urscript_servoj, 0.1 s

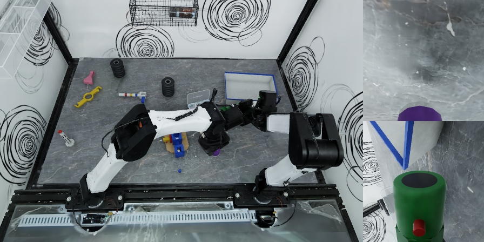R joints -3 86 30 15 -34 79, 355 -233 86, 66 51 -55, -58 -12 -81, 26. L joints -68 129 107 -58 4 -97, 168 -142 69, -1 -19 -98, 49 -85 17, 39. Camera -196 20 860, 53 -4 -85, -3 -100 3
servoj([-0.0603, 1.5045, 0.5225, 0.2559, -0.5943, 1.3818]) # right
rq_move(184) # right
servoj([-1.1852, 2.2439, 1.8623, -1.0131, 0.0747, -1.6938]) # left
rq_move(150) # left

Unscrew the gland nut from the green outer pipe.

rq_move(218) # right
servoj([-1.1911, 2.3226, 1.8928, -1.1136, 0.0228, -1.6776]) # left
rq_move(185) # left
